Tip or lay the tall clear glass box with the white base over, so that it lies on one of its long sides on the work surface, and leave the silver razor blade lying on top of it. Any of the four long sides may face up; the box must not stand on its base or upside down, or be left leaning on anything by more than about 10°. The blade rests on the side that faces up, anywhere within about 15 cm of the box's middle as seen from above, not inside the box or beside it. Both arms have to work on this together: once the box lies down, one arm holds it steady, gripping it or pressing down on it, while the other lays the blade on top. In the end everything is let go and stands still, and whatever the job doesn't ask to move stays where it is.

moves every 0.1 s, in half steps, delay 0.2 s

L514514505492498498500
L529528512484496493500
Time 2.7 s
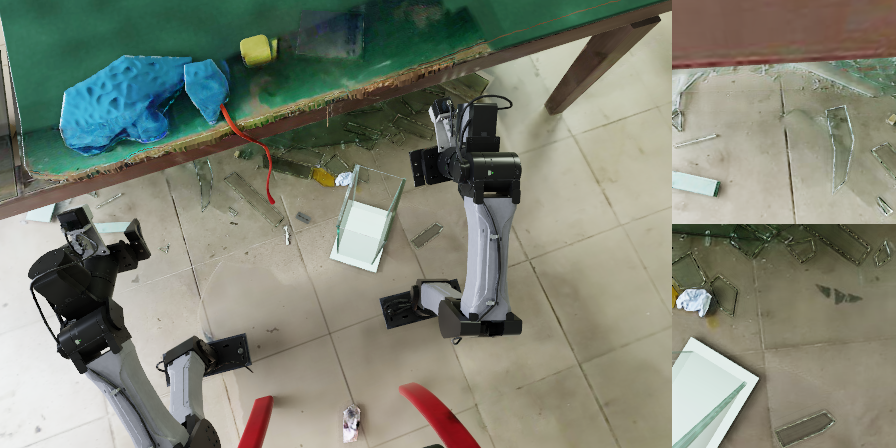C576 R554698335490588546597499523092 L394698299480555581597499524092

L553560515468490492492
L563584512454482491492
L564602500446470503488
L553612485443460515492
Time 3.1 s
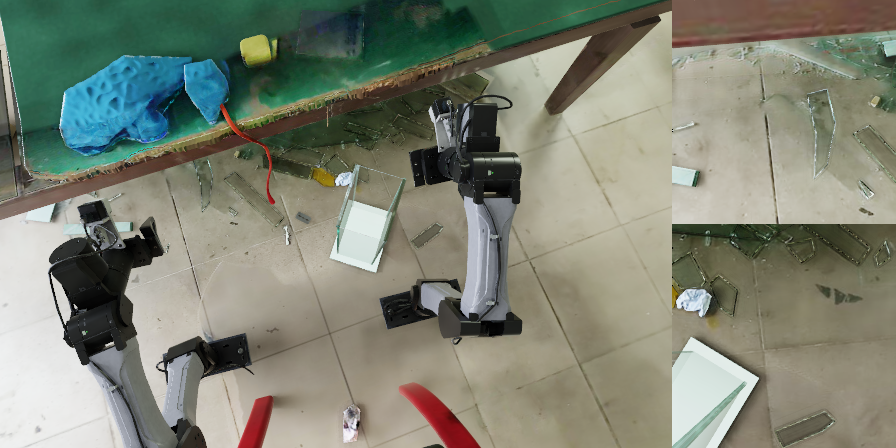C576 R554698335490588546597499523092 L403703302485562577598498520087

L544610471448452535487
L532608460455450551490
L529610458468450568483
L523606459479450579488
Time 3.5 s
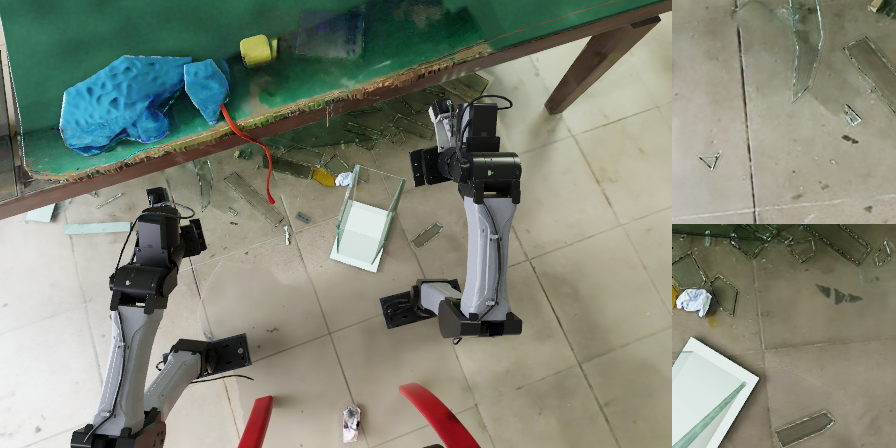C576 R554698335490588546597499523092 L420721304477581554597511523071

L524596471498450572482
L527586488512452563488
L540586506520444535492
L557586523525440514500
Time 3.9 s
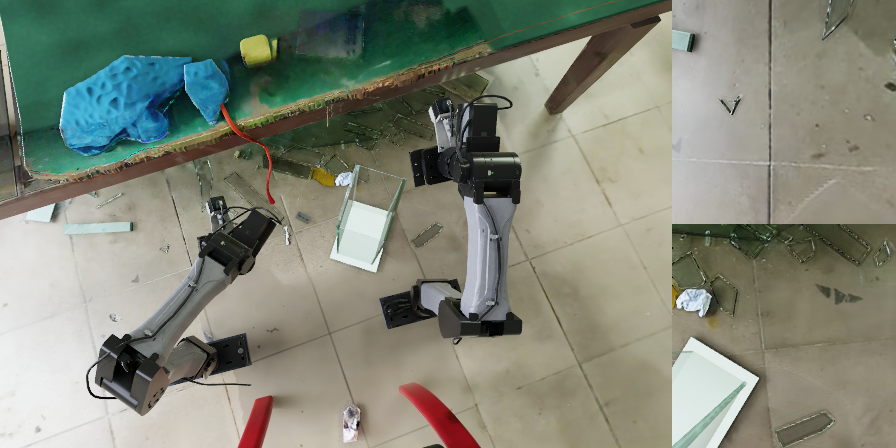C576 R554698335490588546597499523092 L432742301445576535583545532048

L579576551529436486500
L593576558526434468500
L604572562517436451500
L610572567511438443500
